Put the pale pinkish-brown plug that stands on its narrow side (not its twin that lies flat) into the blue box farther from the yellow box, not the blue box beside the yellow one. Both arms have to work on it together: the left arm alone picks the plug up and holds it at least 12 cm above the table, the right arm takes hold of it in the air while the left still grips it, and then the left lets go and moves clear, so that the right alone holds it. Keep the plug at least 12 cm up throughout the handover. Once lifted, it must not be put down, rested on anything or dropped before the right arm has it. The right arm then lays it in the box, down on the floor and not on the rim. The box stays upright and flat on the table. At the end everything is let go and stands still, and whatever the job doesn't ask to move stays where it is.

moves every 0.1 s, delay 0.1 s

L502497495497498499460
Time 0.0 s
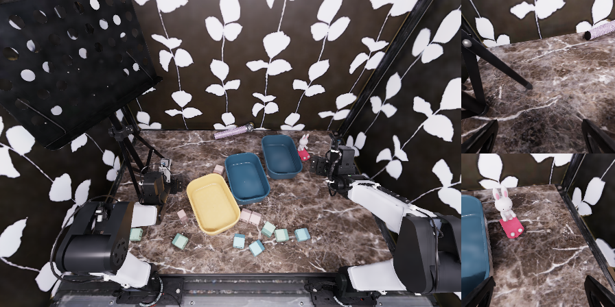C551 R598660372527558577596490474095 L432677368494543590599515499094

L504494490494496497460
L507489482490491495464
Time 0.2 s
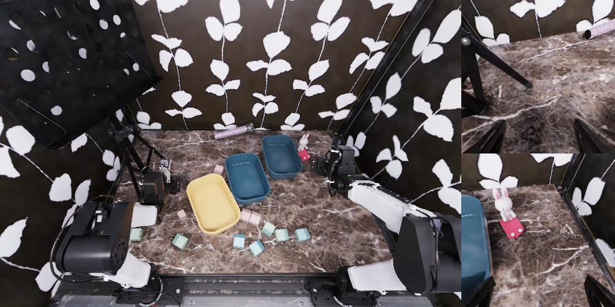C551 R598660372527558577596490474095 L432677368494545589599515499066

L510484477487488493485
L510485473483485492492
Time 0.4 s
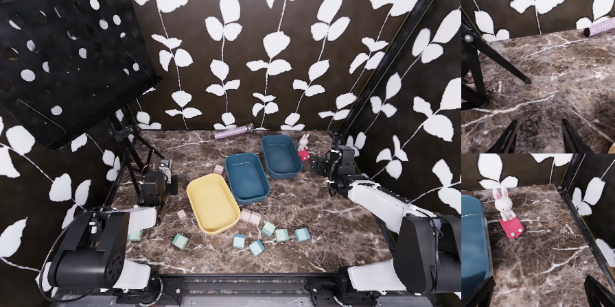C551 R598660372527558577596490474095 L434675365493548587599513501045

L508490468479482491500
L506499461476481491500
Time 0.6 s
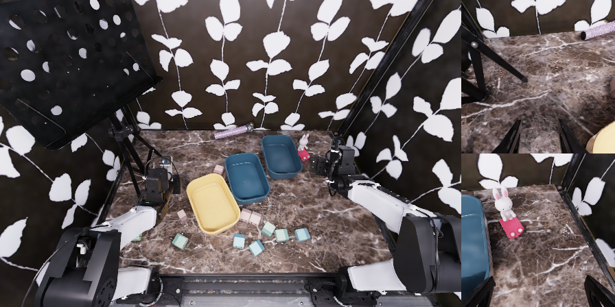C551 R598660372527558577596490474095 L438670362491553585600509505041

L506505456474480491500
L505509452473479492500
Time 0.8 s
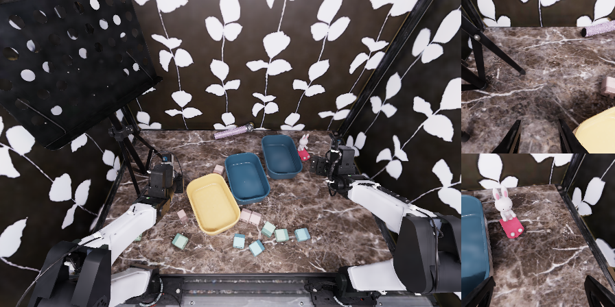C551 R598660372527558577596490474095 L441668358489561579599504511041

L505509452474479492500
L504510452475479493500
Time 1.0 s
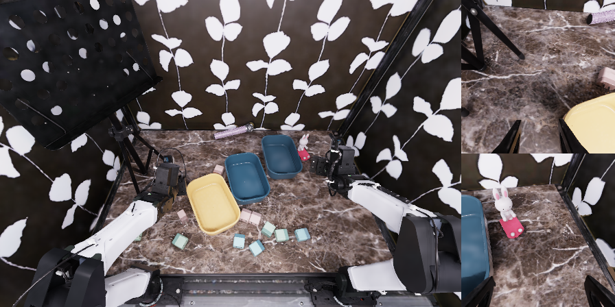C551 R598660372527558577596490474095 L444669352487570570598501518041

L504510451476479493500
L504513452477479493500
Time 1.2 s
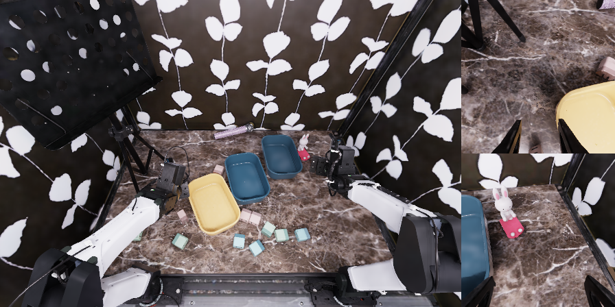C551 R598660372527558577596490474095 L446670346486578560597499525041

L504515455477479494500
L500513466482483497500
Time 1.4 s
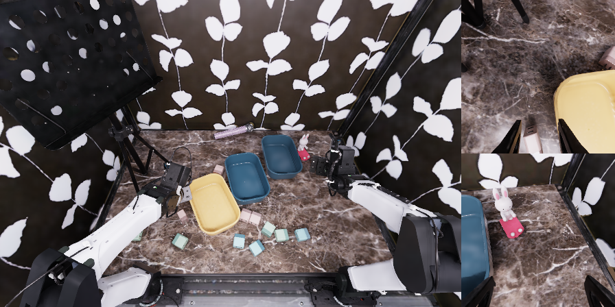C551 R598660372527558577596490474095 L448671340485585551594497533041

L501512470484486497500
L502510474487488496500
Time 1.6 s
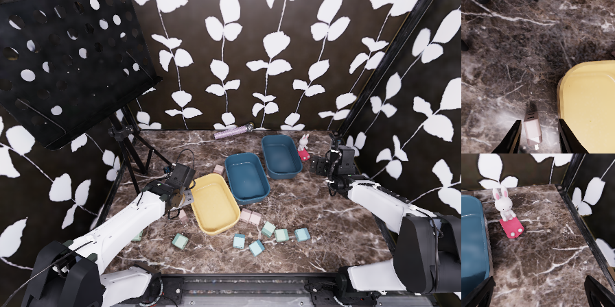C551 R598660372527558577596490474095 L449674336483589542591499540041

L504508476487489496500
L505507479488490496500
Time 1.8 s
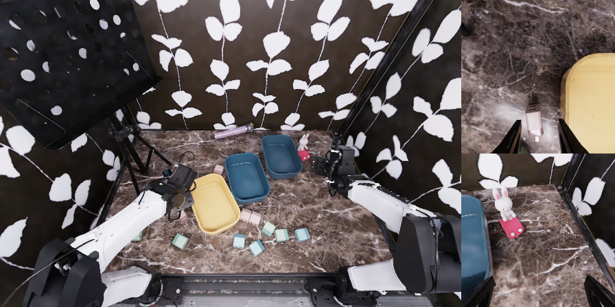C551 R598660372527558577596490474095 L449675332483592536589499545041

L504505482490492497500
L503504484492493498500
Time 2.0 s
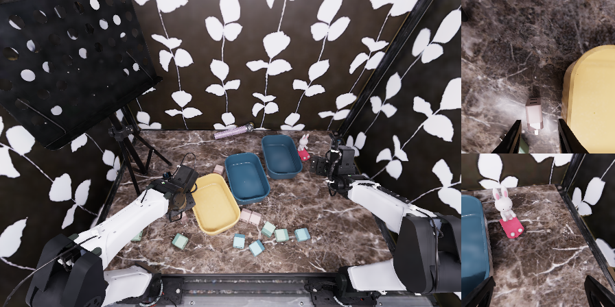C551 R598660372527558577596490474095 L450677330484594531587499549041

L503504486492494498500
L503504487492495499500
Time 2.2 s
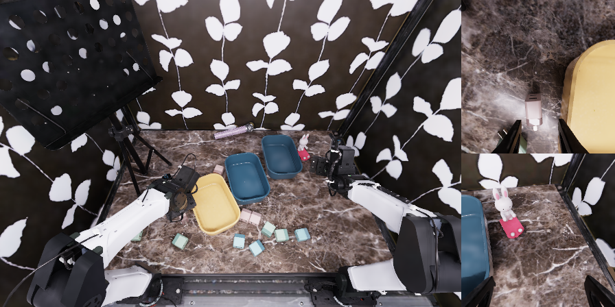C551 R598660372527558577596490474095 L451677329485595529586498551041

L502504487492495499500
L502502488493496499500
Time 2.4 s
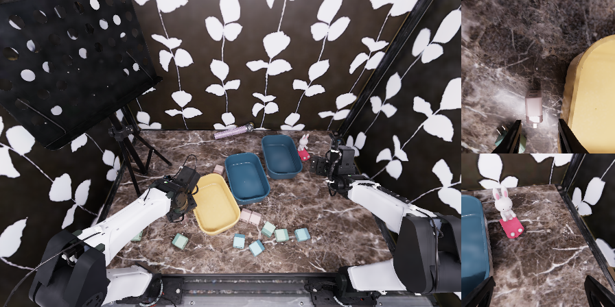C551 R598660372527558577596490474095 L452679327485595526585499553041

L501500490495496500500
L500499492496498500500
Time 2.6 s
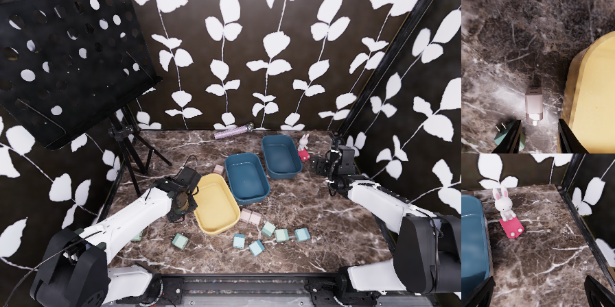C551 R598660372527558577596490474095 L452679326486596524584499555041

L499498494496498501500
L498498495496499501500
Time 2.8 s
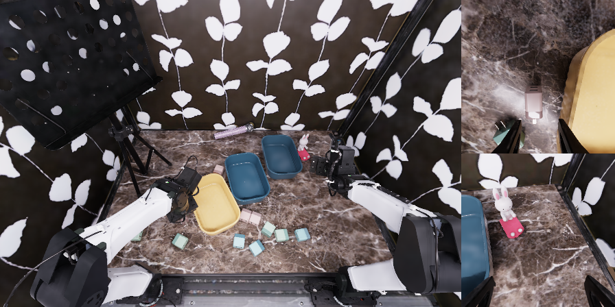C551 R598660372527558577596490474095 L453679326486596523583499555041

L498498495497499502500
L497498495497499502500
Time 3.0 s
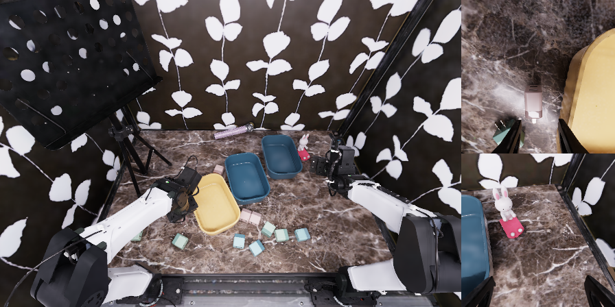C551 R598660372527558577596490474095 L453679326486596523583499555041

L497498495497499502500
L498499497
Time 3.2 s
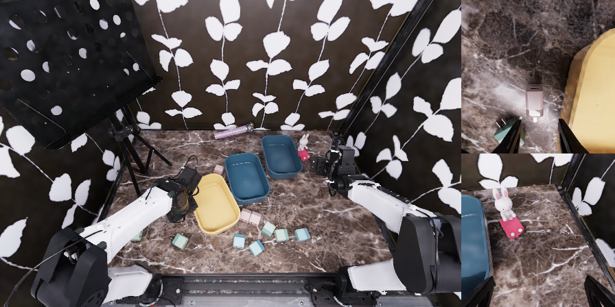C551 R598660372527558577596490474095 L453679325486597521583500556041

L499500498
hold
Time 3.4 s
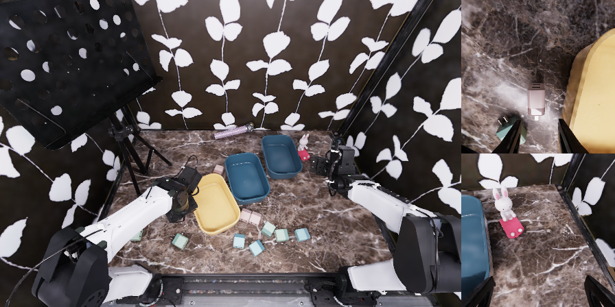C551 R598660372527558577596490474095 L452679325485597520583501556041

hold
hold
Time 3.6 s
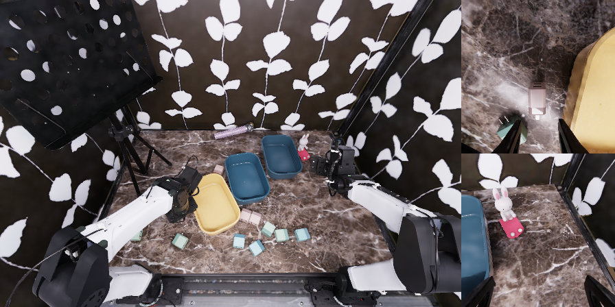C551 R598660372527558577596490474095 L452679324485597519583502556041

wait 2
L498508501
L497517500
L496523501
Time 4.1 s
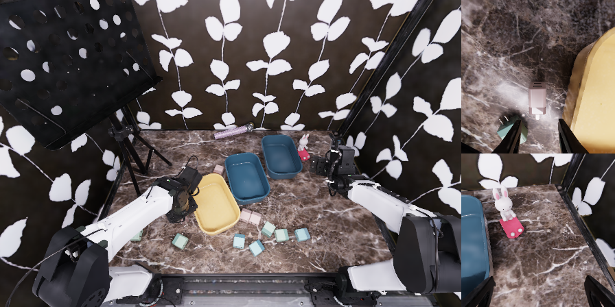C551 R598660372527558577596490474095 L452679324485597519583502556041

L495526501
L496522504
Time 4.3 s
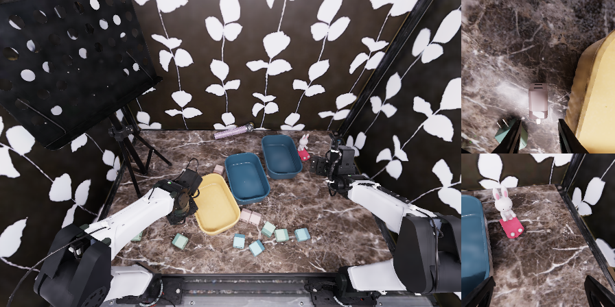C551 R598660372527558577596490474095 L452683324484597518583503556041

L497518505
L497513505
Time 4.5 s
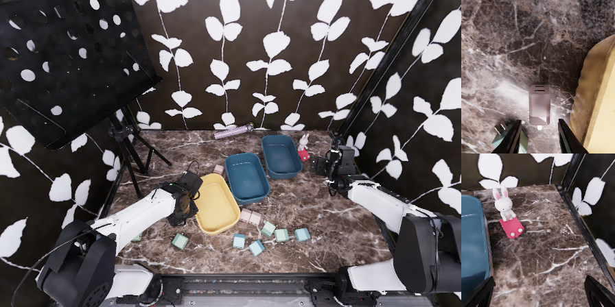C551 R598660372527558577596490474095 L452686324484597518583503556041

L496512504
L496512503
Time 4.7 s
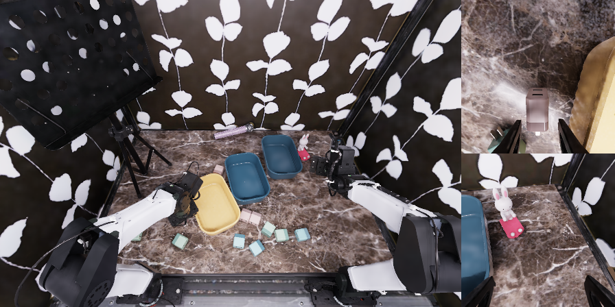C551 R598660372527558577596490474095 L452687325485597519583502556041

L495514502
L495514501
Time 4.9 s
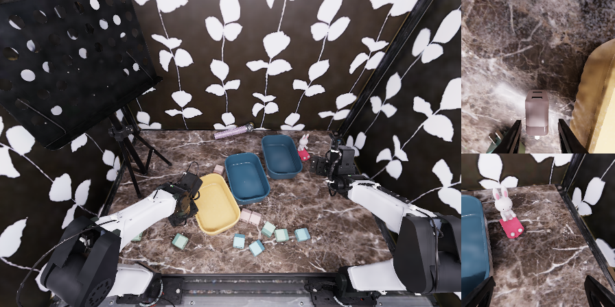C551 R598660372527558577596490474095 L452688325485597519583502556041

L495512501
L496509501
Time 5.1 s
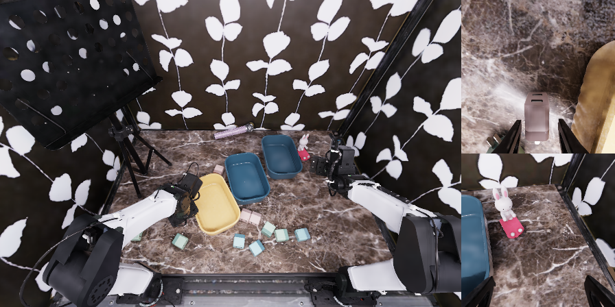C551 R598660372527558577596490474095 L452690325485597519583502556041

L496507500
L496506499
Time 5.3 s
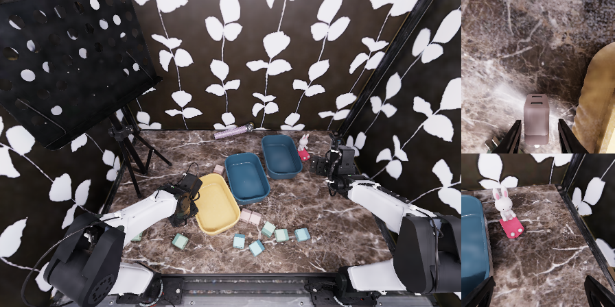C551 R598660372527558577596490474095 L452690326485597520583502556041

L496506498
L496506498
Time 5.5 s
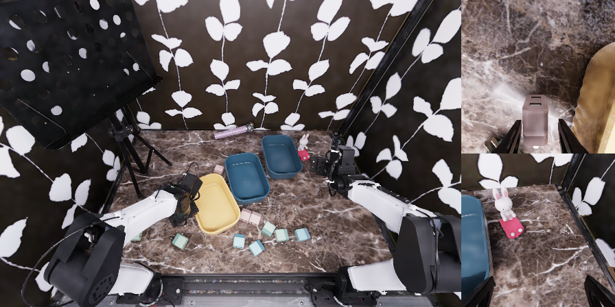C551 R598660372527558577596490474095 L452690326485597520583501556041

L495506498
L496505498
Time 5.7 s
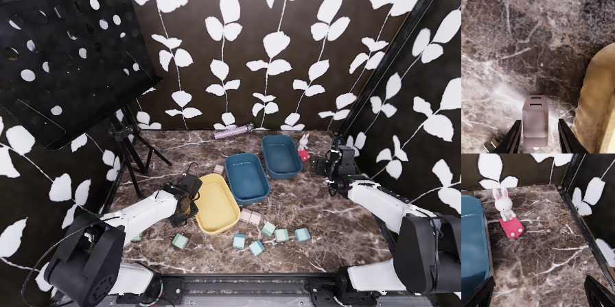C551 R598660372527558577596490474095 L451691326485597520583502556041

L498503499
hold
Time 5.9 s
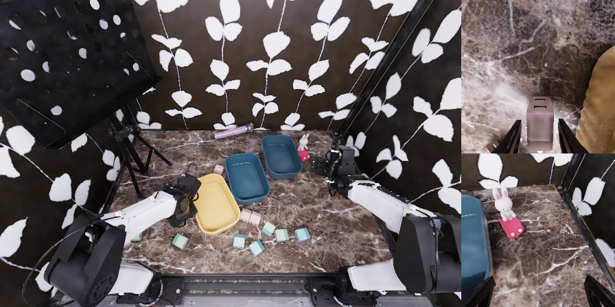C551 R598660372527558577596490474095 L450692325484597519583502556041

hold
hold
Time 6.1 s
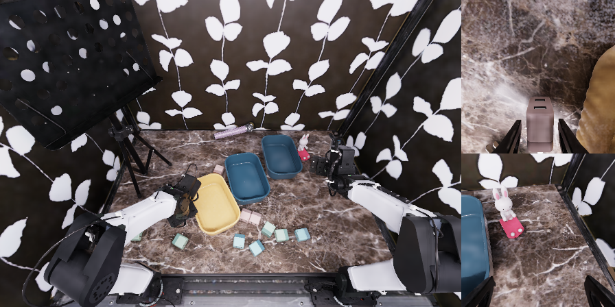C551 R598660372527558577596490474095 L450692325484597519583502556041

hold
hold
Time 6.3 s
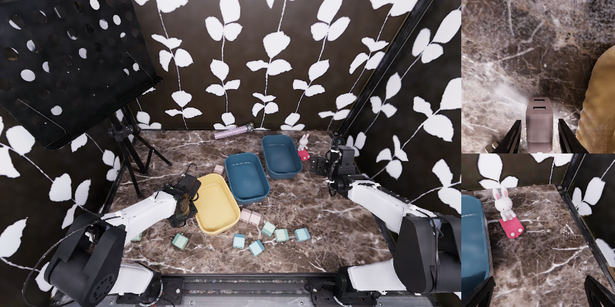C551 R598660372527558577596490474095 L450692326484597520583502556041

L500500499500499500460
L500500499500499500460
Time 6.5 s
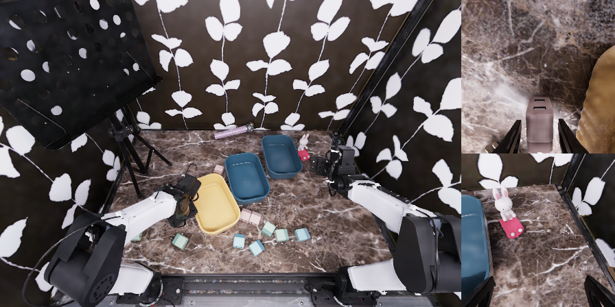C551 R598660372527558577596490474095 L450692325484597520583502556035

L500500499500499499473
L500500499500500500473
